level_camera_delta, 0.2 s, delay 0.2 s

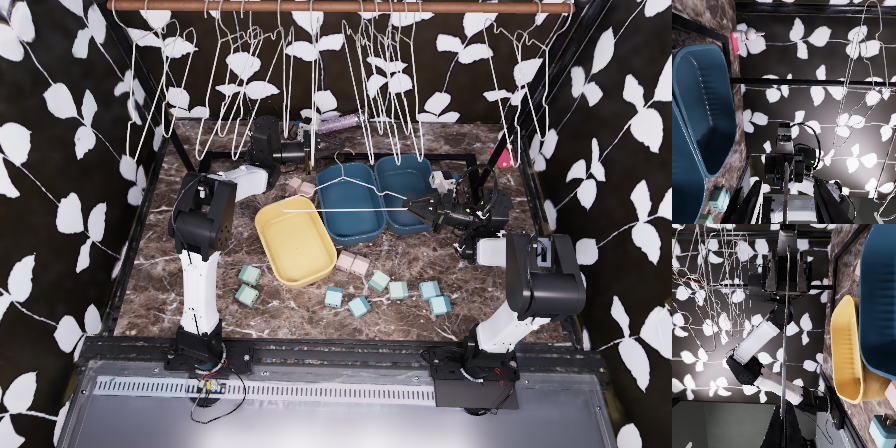R 167 756 480, -96 -2 26, -3 100 -1, 3. L 10 754 632, 100 4 9, 4 -100 2, 36. Camera 961, 0 87 49, 100 0 0

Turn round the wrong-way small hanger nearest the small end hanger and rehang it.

R500500500500500500497 L503502499500500500501
